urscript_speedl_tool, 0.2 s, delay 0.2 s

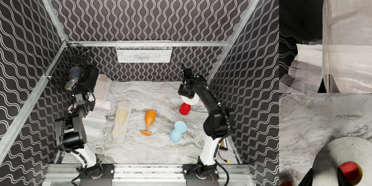R 321 725 568, 16 92 35, 91 0 -41, 42. L -379 813 558, -17 70 70, 93 34 -11, 2. Camera 908, 0 78 63, 100 0 0

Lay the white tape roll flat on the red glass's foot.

speedl(in_tool([0.000, 0.000, 0.000, 0.00, 0.00, 0.00]), a=5) # right
rq_move(255) # right
speedl(in_tool([-0.033, 0.005, 0.037, 0.00, -0.01, 0.02]), a=5) # left
rq_move(255) # left
